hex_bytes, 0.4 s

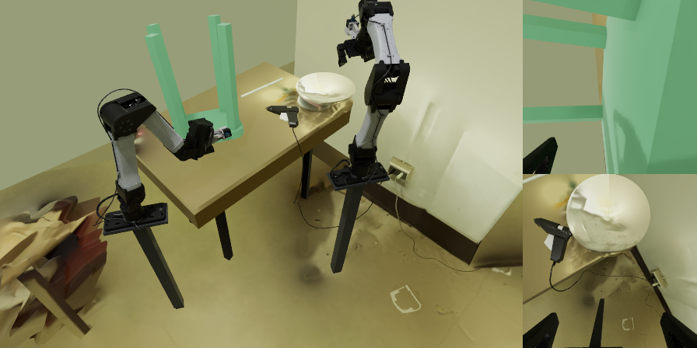R 309 606 1147, -9 87 48, 98 -2 22, 95. L -263 830 1050, -7 32 94, 16 94 -31, 95. Camera 1610, -3 72 70, 100 4 0

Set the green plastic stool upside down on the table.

8008008008008008000007F99765DE4E37DE826000
